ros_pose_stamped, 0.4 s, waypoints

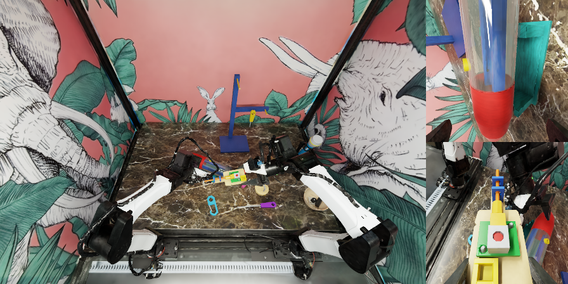R 212 -61 273, -4 88 -48, 97 16 21, 56. L 335 138 128, 61 -33 -72, -65 30 -70, 92. Camera -106 52 886, 62 0 -78, 0 -100 0
right_pose: {position: {x: 0.2123, y: -0.0614, z: 0.2731}, orientation: {x: -0.516, y: -0.689, z: -0.392, w: 0.325}}
right_gripper: {position: 0.0562}
left_pose: {position: {x: 0.3350, y: 0.1376, z: 0.1281}, orientation: {x: -0.492, y: 0.785, z: -0.325, w: 0.188}}
left_gripper: {position: 0.0920}

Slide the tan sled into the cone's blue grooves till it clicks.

right_pose: {position: {x: 0.2126, y: -0.0613, z: 0.2732}, orientation: {x: -0.516, y: -0.689, z: -0.393, w: 0.324}}
right_gripper: {position: 0.0145}
left_pose: {position: {x: 0.3444, y: 0.1288, z: 0.1279}, orientation: {x: -0.484, y: 0.785, z: -0.338, w: 0.188}}
left_gripper: {position: 0.0931}
